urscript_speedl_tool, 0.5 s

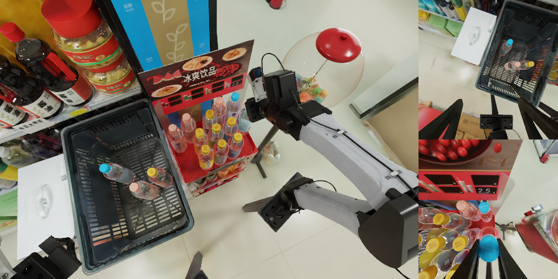R 139 564 350, -27 75 61, 92 1 39, 28. L -298 406 -81, -30 90 32, 73 0 68, 92. Camera 830, 0 93 36, 100 0 0

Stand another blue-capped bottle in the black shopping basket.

speedl(in_tool([0.095, 0.010, -0.097, -0.02, -0.02, 0.02]), a=5) # right
rq_move(220) # right
speedl(in_tool([0.000, 0.000, 0.000, 0.00, 0.00, 0.00]), a=5) # left
rq_move(0) # left
